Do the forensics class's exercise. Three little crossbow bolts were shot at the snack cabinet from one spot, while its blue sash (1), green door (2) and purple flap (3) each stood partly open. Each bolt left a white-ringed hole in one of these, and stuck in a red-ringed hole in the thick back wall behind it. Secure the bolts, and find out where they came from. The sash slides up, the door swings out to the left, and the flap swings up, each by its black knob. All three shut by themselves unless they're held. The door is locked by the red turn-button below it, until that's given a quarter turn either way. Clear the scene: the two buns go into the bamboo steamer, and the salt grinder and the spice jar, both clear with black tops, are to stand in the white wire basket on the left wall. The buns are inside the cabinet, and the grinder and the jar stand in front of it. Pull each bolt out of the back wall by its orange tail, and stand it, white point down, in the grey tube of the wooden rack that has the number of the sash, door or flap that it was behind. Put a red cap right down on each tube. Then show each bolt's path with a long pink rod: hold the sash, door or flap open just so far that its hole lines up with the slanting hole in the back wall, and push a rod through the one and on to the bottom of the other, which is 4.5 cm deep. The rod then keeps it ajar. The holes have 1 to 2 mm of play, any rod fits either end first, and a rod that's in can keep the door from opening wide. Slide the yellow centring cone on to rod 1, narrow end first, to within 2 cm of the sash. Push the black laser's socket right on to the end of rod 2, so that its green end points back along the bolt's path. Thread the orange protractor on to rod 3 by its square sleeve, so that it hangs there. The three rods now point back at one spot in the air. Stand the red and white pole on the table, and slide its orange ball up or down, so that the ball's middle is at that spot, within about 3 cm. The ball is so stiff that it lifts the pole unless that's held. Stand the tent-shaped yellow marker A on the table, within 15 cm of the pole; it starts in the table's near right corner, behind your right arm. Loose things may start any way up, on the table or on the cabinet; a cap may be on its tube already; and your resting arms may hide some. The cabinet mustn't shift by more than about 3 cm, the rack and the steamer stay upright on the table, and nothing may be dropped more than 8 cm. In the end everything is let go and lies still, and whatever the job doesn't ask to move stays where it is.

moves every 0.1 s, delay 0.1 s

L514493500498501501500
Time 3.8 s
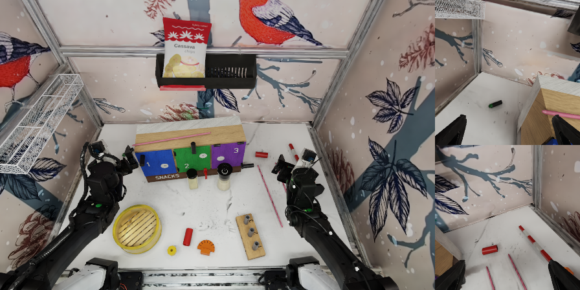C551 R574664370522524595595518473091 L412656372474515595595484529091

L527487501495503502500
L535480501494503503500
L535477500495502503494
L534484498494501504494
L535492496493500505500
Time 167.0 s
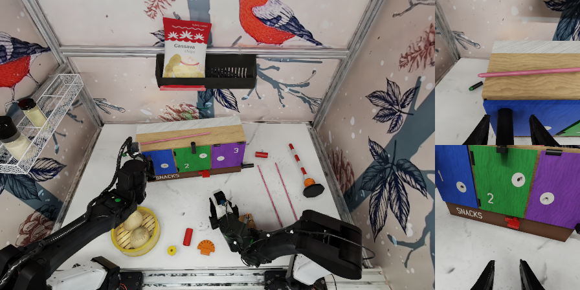C551 R501687344462524589591494540026 L435666372487532594599500514041

R495479502504500507500 L506492471496501500500
R496482502503500506500 L509485463496501501500
R496488501502500504500 L515480473493502503500
R498494502 L520478486489503505500
R499498501 L526474496487504506500
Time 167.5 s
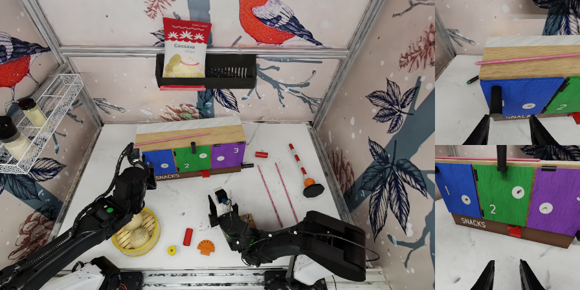C551 R500682344460519590591499540026 L440660362493536593600500507041

L531482499487507506500
L534492500487509507500
L537499502487511507500
L527501502490508505500
L529500505494510502500
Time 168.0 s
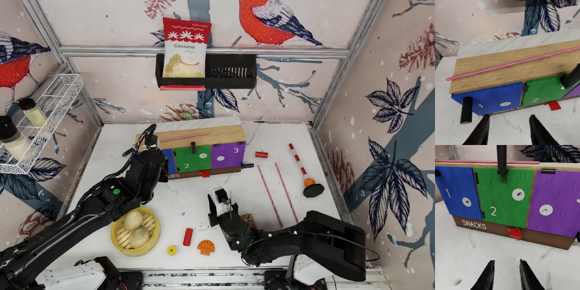C551 R500681344460518590591499540026 L455652363502548588600506495041

L533499509496511500500
L543497513497514498500
L537495512499512499500
L537495515501513497500
L538494520503513495500
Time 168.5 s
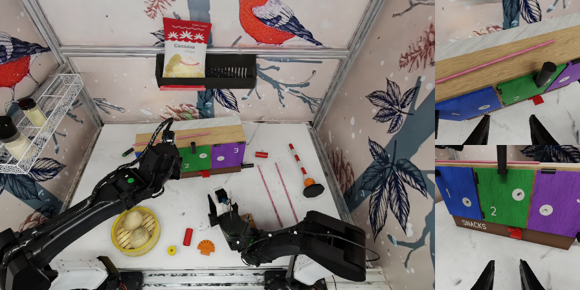C551 R500681344460518590591499540026 L466654366513554583598505482041

L541492524505513494500
L533491521505510494500
L526491521505508495500
L520490522505506496500
L517492524505504497500
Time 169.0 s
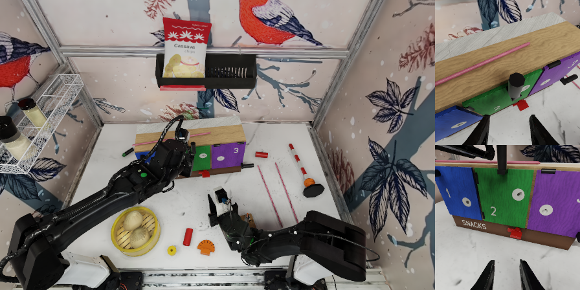C551 R500681344460518590591499540026 L477657371526553580595501469041

L512493519505502497500
L509493517505502498500
L508492516505501498500
L507494517504501498500
L507496517503501499500
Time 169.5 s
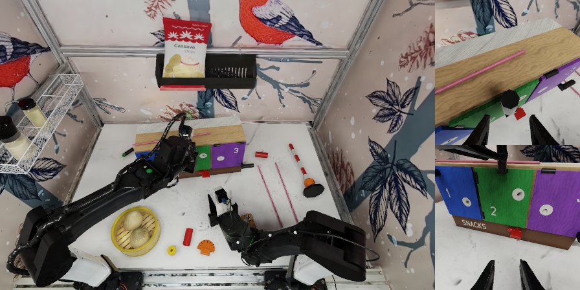C551 R500682344460518590591499540026 L480658375528552581595500468041

L507495517504500499500
L507493517504500499500
L506493516504500498500
L505491514504500498500
L504490512504500499500
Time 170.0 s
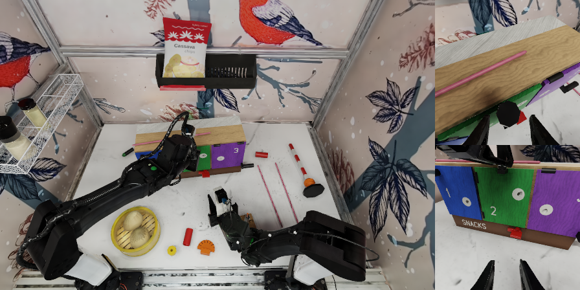C551 R500682344460518590591499540026 L481660378528553580595500467041

L504490510504501499500
L504490509504501499500
L503492509503500499500
L503492509503500499500
L503493508503500499500
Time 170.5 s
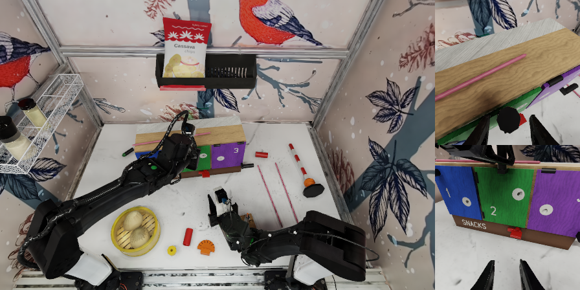C551 R500682344460518590591499540026 L481659379528552581594500467041

L502495505
L501498502
hold
hold
hold
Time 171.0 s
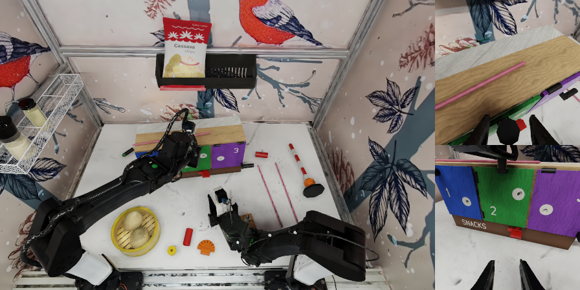C551 R500682344460518590591499540026 L482658381529549582594500467041

hold
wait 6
L500500500500500500460
L500500500500500500460
L500500499500500500481
L501500499500501500483
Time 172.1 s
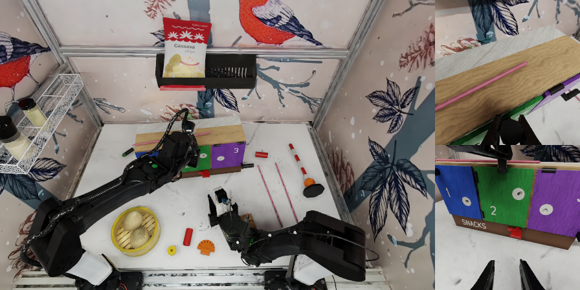C551 R500682344460518590591499540026 L482658381528549582595500468018

L501500499500501500482
L501500499500500500482
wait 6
L498500494
L497500489
L495501483
L493501476
L486502469
L479502465
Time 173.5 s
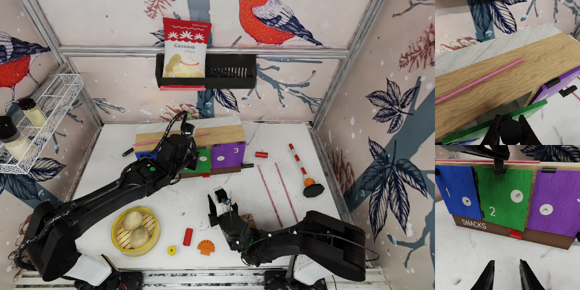C551 R500682344460518590591499540026 L481658377529549582594500467018

L469502465
L461502467
L468502478
L467502486
L468501492
